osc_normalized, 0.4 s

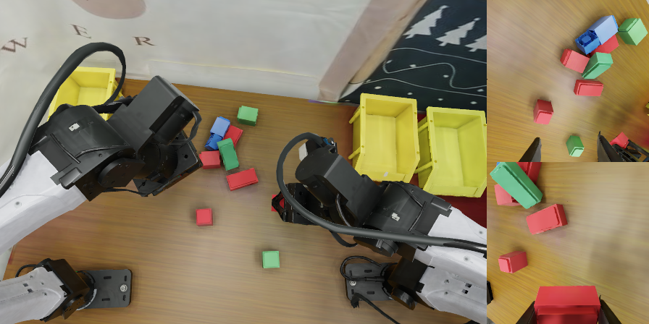R 146 -95 99, 19 43 -88, -2 -90 -44, 47. L 201 89 165, 16 -24 -96, 45 -84 29, 45. Camera 49 -2 728, 27 -2 -96, -2 -100 1

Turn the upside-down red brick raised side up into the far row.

[-0.100, -0.167, -0.093, -0.418, 0.203, 0.051, 0.94, -0.099, -0.050, -0.055, 0.356, -0.255, -0.069, 0.01]
